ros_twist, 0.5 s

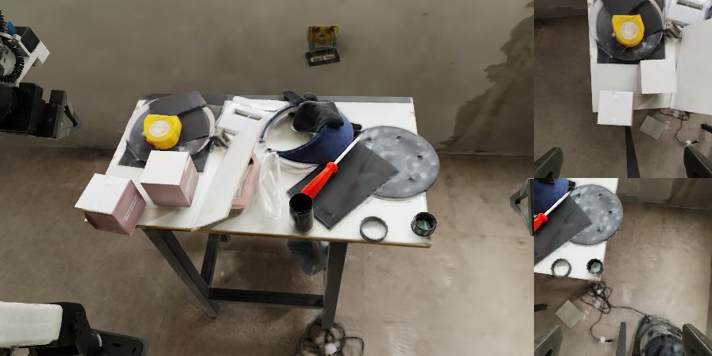R 260 -331 259, 58 14 -80, 21 -98 -2, 94. L 270 399 314, 47 0 -88, 0 -100 0, 94. Camera -58 -43 710, 55 17 -82, 18 -98 -9

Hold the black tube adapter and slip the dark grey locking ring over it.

right_twist: {linear: {x: -0.015, y: 0.107, z: -0.065}, angular: {x: 0.12, y: -0.24, z: 0.28}}
right_gripper: {position: 0.094}
left_twist: {linear: {x: 0.000, y: 0.000, z: 0.000}, angular: {x: 0.00, y: 0.00, z: 0.00}}
left_gripper: {position: 0.094}
